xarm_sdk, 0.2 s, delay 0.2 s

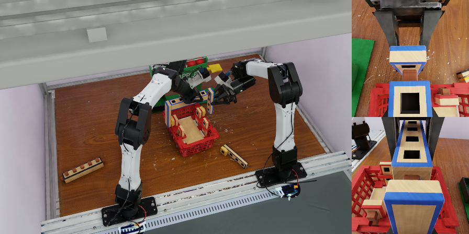R 327 -116 164, -13 94 -31, 99 13 0, 31. L 317 -50 209, 8 -70 -71, -99 -13 1, 31. Camera -598 311 1164, 65 -19 -74, -27 -96 1
right.set_servo_cartesian([326.8, -115.7, 163.6, -179.5, -72.0, 97.0])
right.set_gripper_position(291)
left.set_servo_cartesian([316.7, -49.7, 209.0, 179.4, -44.9, -82.3])
left.set_gripper_position(293)

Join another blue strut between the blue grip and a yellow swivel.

right.set_servo_cartesian([325.8, -109.5, 162.8, -180.1, -71.3, 98.0])
right.set_gripper_position(0)
left.set_servo_cartesian([315.1, -51.9, 208.2, 179.5, -44.9, -82.7])
left.set_gripper_position(0)
